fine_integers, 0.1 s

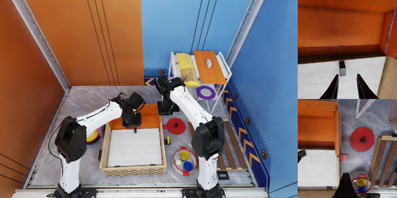R 354 -144 192, 13 -1 -99, 7 -100 2, 0. L 339 26 108, 16 -18 -97, 3 -98 18, 33. Camera -140 -52 891, 65 0 -76, -1 -100 -1
35423,-14447,19161,31150,1056,1979,0,33944,2561,10804,29490,675,2291,3301

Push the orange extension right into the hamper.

35421,-14448,19160,31145,1062,1958,0,34935,2153,14267,28397,-1277,3688,2770
